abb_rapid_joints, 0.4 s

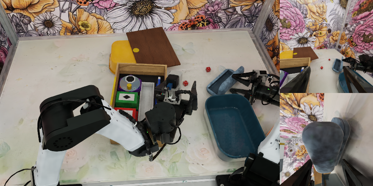R joints -34 120 49 11 -78 32, 376 -357 49, 63 76 -19, -14 -13 -98, 72. L joints -73 112 51 69 -49 -4, 259 -112 211, 91 -40 8, -41 -90 17, 77. Camera -240 47 813, 61 -4 -79, -6 -100 0
T_ROB_R: MoveAbsJ [-33.8,120.0,49.2,10.6,-78.3,31.9], vmax, fine, tool0;
T_ROB_R: g_MoveTo 71.9;
T_ROB_L: MoveAbsJ [-73.3,112.5,51.2,68.7,-49.2,-4.0], vmax, fine, tool0;
T_ROB_L: g_MoveTo 76.8;

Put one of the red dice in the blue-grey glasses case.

T_ROB_R: MoveAbsJ [-37.7,111.7,60.1,-38.5,-76.6,11.0], vmax, fine, tool0;
T_ROB_R: g_MoveTo 72.6;
T_ROB_L: g_MoveTo 77.6;
